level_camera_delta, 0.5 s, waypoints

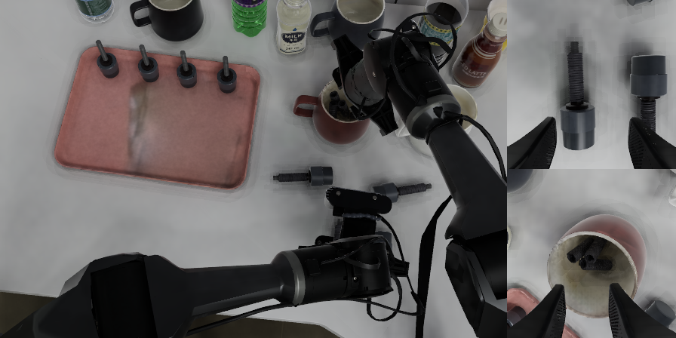R 145 827 414, -8 95 29, 49 29 -82, 29. L 136 890 186, 9 97 24, 99 -5 -16, 51. Camera 950, 0 94 34, 100 0 0

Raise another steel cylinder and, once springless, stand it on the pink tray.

R499501500500500500501 L489507503499496506501
